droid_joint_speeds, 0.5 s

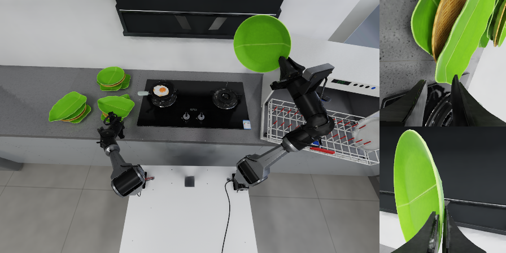R joints -60 67 -109 92 74 -43, 244 -286 535, 92 33 21, 33 -94 1, 4. L joints 38 61 -34 -59 31 -29, 283 402 88, 81 13 -58, 54 23 81, 26. Camera -177 6 865, 48 0 -88, 1 -100 1

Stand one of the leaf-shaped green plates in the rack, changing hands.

[-0.25, 0.08, -0.01, 0.04, -0.08, -0.13, 1.00, 0.01, 0.00, 0.00, -0.03, 0.00, 0.02, 0.74]
